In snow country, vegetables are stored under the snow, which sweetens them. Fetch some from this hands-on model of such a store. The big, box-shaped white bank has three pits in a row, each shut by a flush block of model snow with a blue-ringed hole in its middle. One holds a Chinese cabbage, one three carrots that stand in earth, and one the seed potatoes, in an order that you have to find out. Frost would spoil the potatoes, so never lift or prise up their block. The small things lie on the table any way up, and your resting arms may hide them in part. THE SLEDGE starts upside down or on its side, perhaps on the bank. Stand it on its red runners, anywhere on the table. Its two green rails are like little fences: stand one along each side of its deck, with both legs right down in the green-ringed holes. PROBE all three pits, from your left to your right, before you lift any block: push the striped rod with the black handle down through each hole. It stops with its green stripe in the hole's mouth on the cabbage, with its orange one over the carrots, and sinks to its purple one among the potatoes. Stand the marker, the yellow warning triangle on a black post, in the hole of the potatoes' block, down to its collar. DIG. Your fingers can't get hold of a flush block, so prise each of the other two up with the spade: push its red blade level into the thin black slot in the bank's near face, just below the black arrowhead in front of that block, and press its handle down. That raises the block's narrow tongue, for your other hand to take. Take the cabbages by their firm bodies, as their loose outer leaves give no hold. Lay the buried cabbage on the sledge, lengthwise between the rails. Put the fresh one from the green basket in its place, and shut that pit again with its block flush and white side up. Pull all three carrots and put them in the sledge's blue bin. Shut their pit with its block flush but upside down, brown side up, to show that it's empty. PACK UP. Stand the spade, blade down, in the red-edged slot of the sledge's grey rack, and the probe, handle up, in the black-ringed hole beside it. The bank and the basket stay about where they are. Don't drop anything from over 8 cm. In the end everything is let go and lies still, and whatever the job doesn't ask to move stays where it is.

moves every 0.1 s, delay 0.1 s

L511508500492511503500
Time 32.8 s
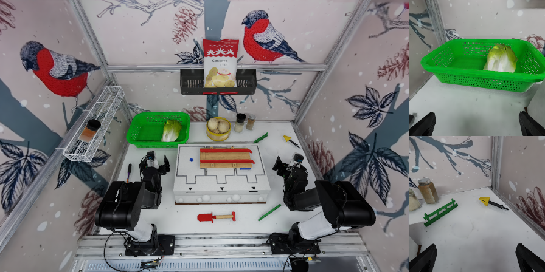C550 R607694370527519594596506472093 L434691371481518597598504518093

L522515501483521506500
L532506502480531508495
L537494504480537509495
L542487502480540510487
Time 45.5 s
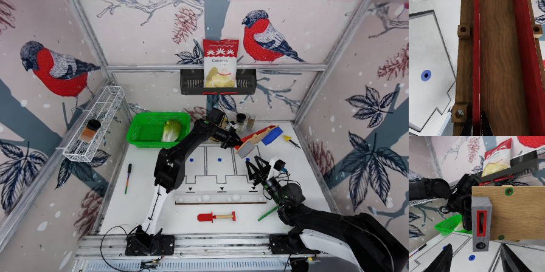C550 R548659350447478582578525557056 L546666371591533473533406496007

R491498523
R491495517501498501500
R491494514
R492494511
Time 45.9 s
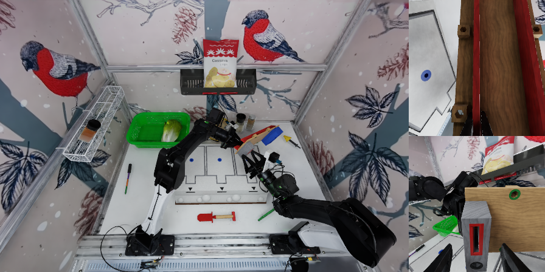C550 R545659357446480581577525558056 L546666371591533473533406496007

R493495510
R496497506
R498499503
hold
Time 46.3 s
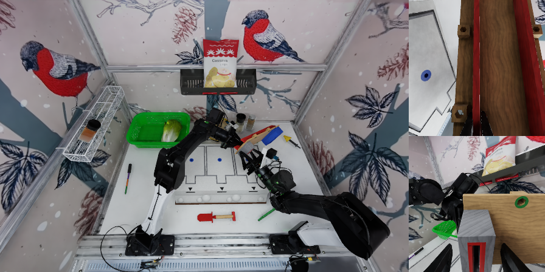C550 R543658360446479581577525558056 L546666371591533473533406496007

hold
hold
hold
hold
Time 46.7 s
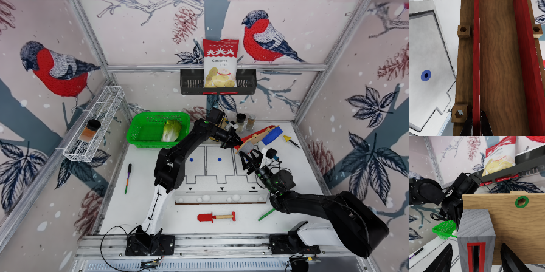C550 R543658360446479581577525558056 L546666371591533473533406496007

hold
R501499500500500500460
R501500500500500500460
R500500500500500499462
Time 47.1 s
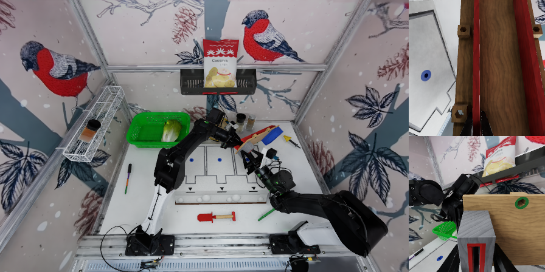C550 R543658360446478581577525559032 L546666371591533473533406496007

R500501500500500499475
R500501500500500499475
R500501500500501500475
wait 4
L500501501500500500524
L500501500500500500524
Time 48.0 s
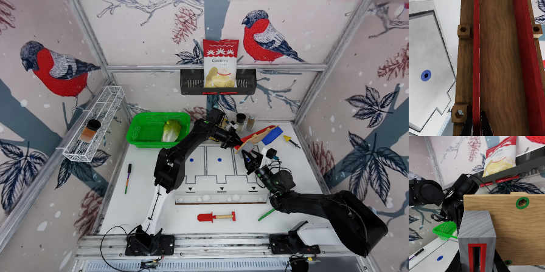C550 R543658360445478581577525559026 L546666371591533473533406496009

L500501501500500500519
R501496499 L499506501
R501496499 L499506501
R501496499 L499506501
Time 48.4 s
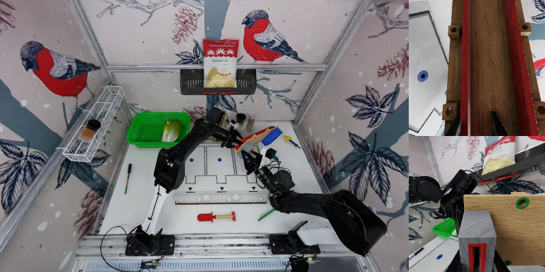C550 R543659361446479581577526558026 L546664371591532473532405495029

R501496499 L489505500497500502500
R501496499 L478504499496501503500
R501496499 L463501501498501505500
R501496499 L450498506500500506500
R510513508489505499490 L433501507507497512500
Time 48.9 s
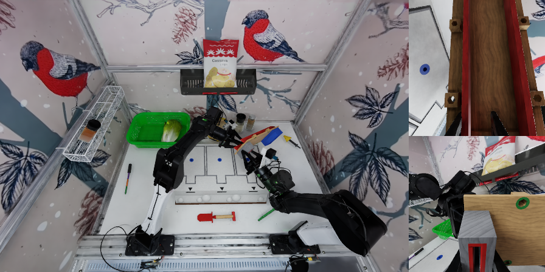C550 R543658361446479581577526558026 L541662370590533472533406494030

R519531517476510497490 L422508504511495518500
R531535522466516498490 L415516495515494527500
R539531525462520499490 L413514488519493532500
R543523524462522501490 L412514482521493535500
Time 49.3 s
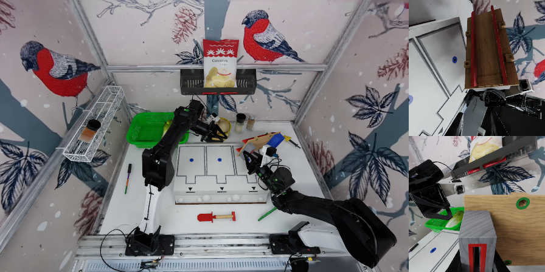C550 R548664364452496588582535546026 L519658374587547485545412483030

R544522520461523502490 L411517481521493536500
R544526515459523503490 L409521482521493537500
R544528511457524504490 L408523483521492538500
R545527507456524505490 L408523483520492539500
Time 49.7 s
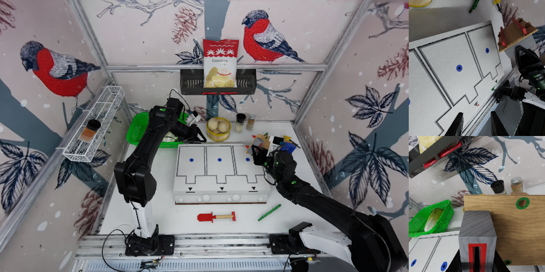C550 R560666371472526592587547514026 L493655367570571507569435468030

R544527504455525506490 L409520484521492538500
R543530500454525506490 L413517485521492537500
R541532495453526507490 L415516486519491535500
R541532491453526507490 L427515488515492531500
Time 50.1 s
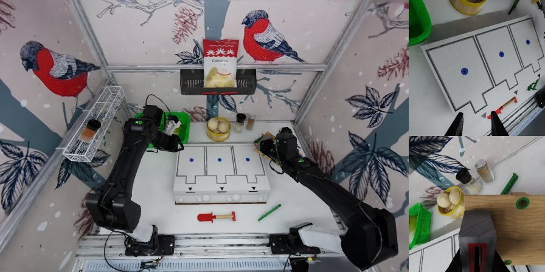C550 R572669377489558581582551475026 L468655358545584532587468463030

R539531488453526507490 L436514491512493527500
R538532485453526507490 L453516493506494521500
R536532482453525508490 L464517494502494515500
R535533480453526508490 L476517499499496510500
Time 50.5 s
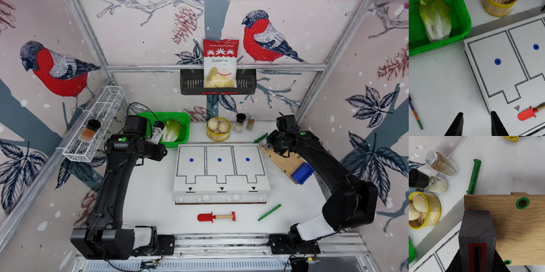C550 R584675383501587550566537434026 L452654352524584549594494465030

R534534479453526509490 L482516501497497508500
R531540482458525508490 L487516503496497506500
R529545485461523508490 L489516503496497505500
R521548485471517506490 L489516502495497505500
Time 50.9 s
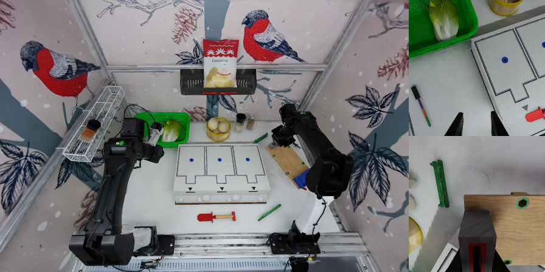C550 R594683388502597523548519414026 L450654352521584550594497466030

R514546487480512504490 L490516502495497505500
R507543482486507502490 L491513501495498504500
R502541483490504501490 L494511501496498502500
R500544482490503501490 L496508501497499501500
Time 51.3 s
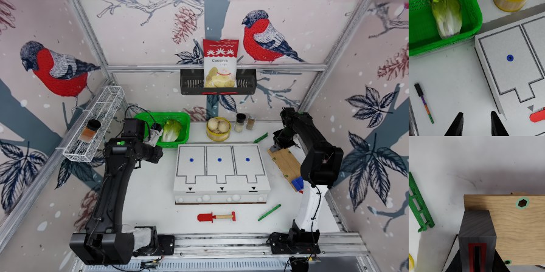C550 R600696390500599511538510408026 L448657353517585549595499468030

R501544482489504501490 L499505500
R501536482490504501490
R501531481489503501490
R501526477488503501490
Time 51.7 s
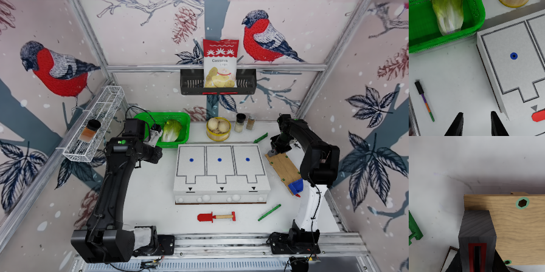C550 R599706390500599510538509408026 L447658353516587547595500468030

R501524476488503501490
R501524475487503501490
R501522477488503501490
R501518480489503501490
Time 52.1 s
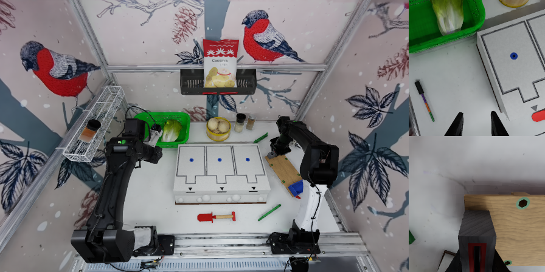C550 R599709388500600508538507408026 L447658353516587547595500468030

R501518480489503501490
R501518480489503501490
R501517480489503501490
R500517481490503501490
R500513484491503501490
R499506490495502501490
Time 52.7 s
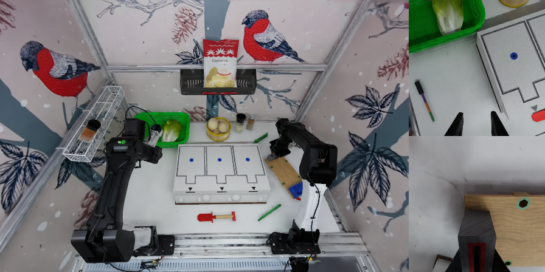C550 R599712386500600503538503407026 L447658353516587547595500468030

R499502493496502501490
R499502493496502501490
R499502493496502501530
R499502493496502501530
R499502493496502501526
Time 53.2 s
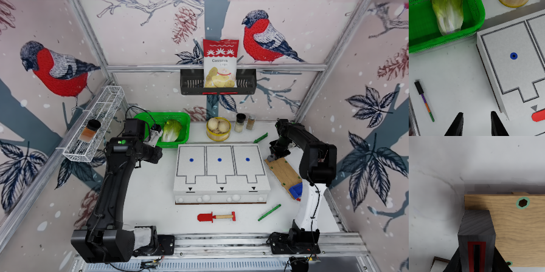C550 R599713385500600502537502407041 L447658353516587547595500468030

R500499494
R500496496
R500496498
R500496500
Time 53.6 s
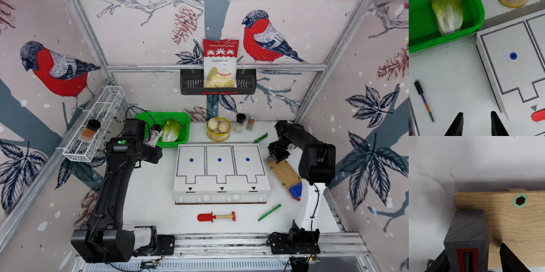C550 R599714383499600499536499407055 L447658353517587547595499468030

R500487497499500499500
R501478493497500499500
R502461498499499496500
R503449504501498492500
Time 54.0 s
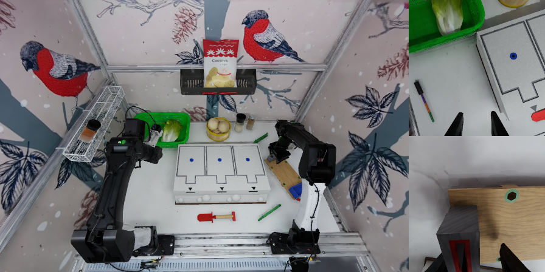C550 R599712382499600496536496407055 L447658353517587547595499468030

R496450530508493481492
R487456552514488471492
R473473568517484465488
R468490572517484463492
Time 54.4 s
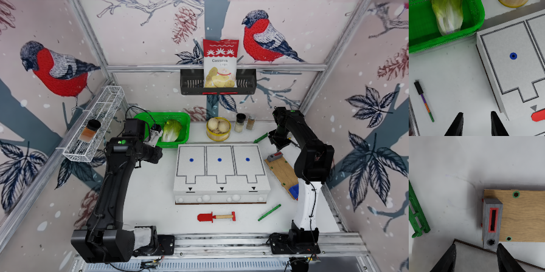C550 R595695395514599510542503409046 L447658353517587547595499468030

R471506564516488465491
R474511559517491468495
R484520542513495477500
R490526532511498485500
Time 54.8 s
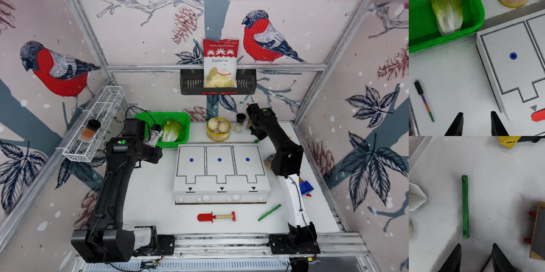C550 R579700416540587530557503418036 L447658353517587547595499468030

R504526515505500490500
R511524511503500493500
R511515510503500495500
R507501512505500496500
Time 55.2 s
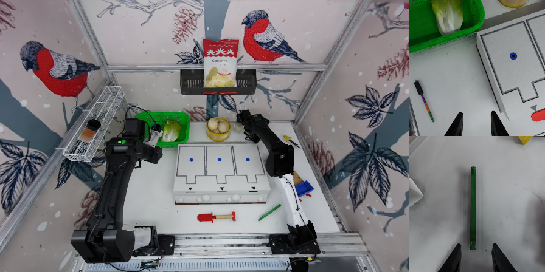C550 R579709416544585529558497419036 L447658353517587547595499468030

R507501511505501497500
R506501510505501497500
R506501509504500497500
R504501507503500497500
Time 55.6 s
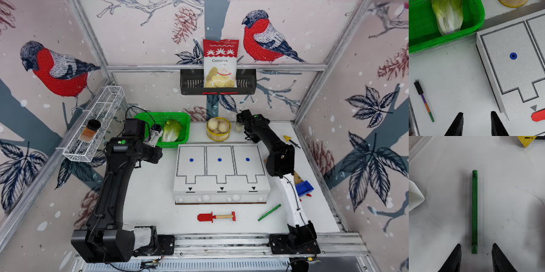C550 R580709417545584530558498418036 L447658353517587547595499468030

R503499506503500497500
R502498504502500498500
R502500503
hold
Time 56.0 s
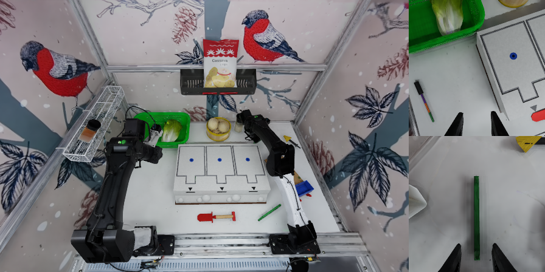C550 R581708419547582532557500418036 L447658353517587547595499468030

hold
hold
R499498500
R499497501
